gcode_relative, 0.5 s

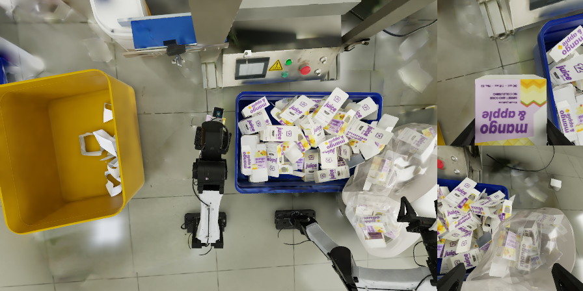R 218 -459 415, 75 -18 -64, -6 -98 20, 95. L 441 190 282, 39 -8 -92, -19 -98 0, 67. Camera 476 221 1063, -11 -6 -99, 0 -100 6

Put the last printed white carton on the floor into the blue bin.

T2 G91 G1 X-19.8 Y-64.7 Z-8.6 A1.1 B-1.0 C-10.5 S64.8
